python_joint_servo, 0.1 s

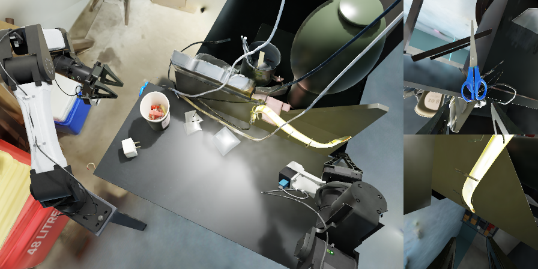R joints -1 62 33 2 -3 -111, 356 -258 189, 89 4 -46, 42 34 84, 42. L joints 42 157 107 -90 54 -56, 338 383 -26, 21 -90 -38, 87 35 -35, 55. Camera 65 -83 807, 31 18 -93, 50 -87 0
right.servo_j([-0.022, 1.089, 0.583, 0.027, -0.060, -1.931])
right.gripper.move(0.042)
left.servo_j([0.739, 2.743, 1.862, -1.563, 0.945, -0.981])
left.gripper.move(0.055)

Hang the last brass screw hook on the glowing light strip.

right.servo_j([-0.025, 1.077, 0.598, 0.029, -0.071, -1.935])
left.gripper.move(0.056)
